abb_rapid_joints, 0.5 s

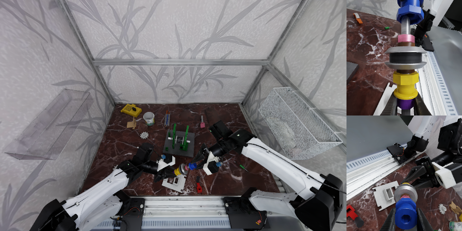R joints 34 77 63 -60 -59 -108, 136 -42 230, -34 80 -50, 62 59 52, 29. L joints -33 59 24 -9 56 23, 124 54 146, -13 -91 -40, -97 3 24, 22. Camera -51 61 800, 64 -1 -77, -1 -100 0
T_ROB_R: MoveAbsJ [33.8,76.9,62.5,-59.6,-58.7,-107.6], vmax, fine, tool0;
T_ROB_R: g_MoveTo 28.8;
T_ROB_L: MoveAbsJ [-33.2,59.3,24.2,-8.6,55.8,23.0], vmax, fine, tool0;
T_ROB_L: g_MoveTo 21.8;

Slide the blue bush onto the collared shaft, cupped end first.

T_ROB_R: MoveAbsJ [34.1,74.1,59.9,-53.9,-58.0,-96.8], vmax, fine, tool0;
T_ROB_R: g_MoveTo 17.6;
T_ROB_L: MoveAbsJ [-33.4,59.3,25.5,-8.0,55.9,23.6], vmax, fine, tool0;
T_ROB_L: g_MoveTo 10.9;
